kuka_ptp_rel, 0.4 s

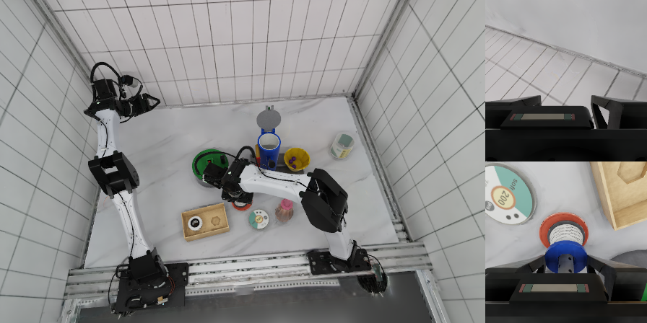R joints 59 115 91 -61 15 73, 243 13 71, 25 -7 -97, 26 97 -1, 54. L joints 14 150 150 -50 46 0, 629 340 162, 61 -58 -53, 27 79 -55, 66. Camera -121 13 933, 50 -2 -86, -7 -100 -2

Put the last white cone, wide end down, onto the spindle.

R: PTP_REL {A1 -0.01, A2 0.01, A3 0.66, A4 -0.79, A5 -0.03, A6 -0.01}
R: GRIP(70.0)
L: PTP_REL {A1 -0.08, A2 -0.71, A3 -0.91, A4 0.17, A5 -0.11, A6 0.41}
L: GRIP(65.6)
